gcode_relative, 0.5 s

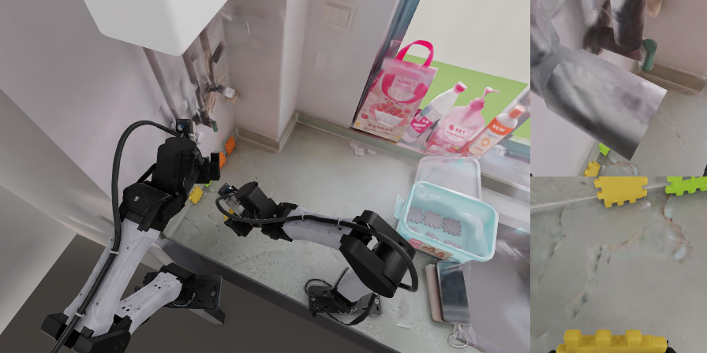R 214 99 77, 31 61 -73, 84 -53 -8, 54. L 277 177 302, 84 0 -55, 0 -100 0, 92. Camera -139 -15 928, 50 2 -86, 4 -100 0

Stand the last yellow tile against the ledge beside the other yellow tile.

T1 G91 G1 X-3.0 Y88.5 Z-9.0 A12.6 B-11.6 C5.7 S43.6
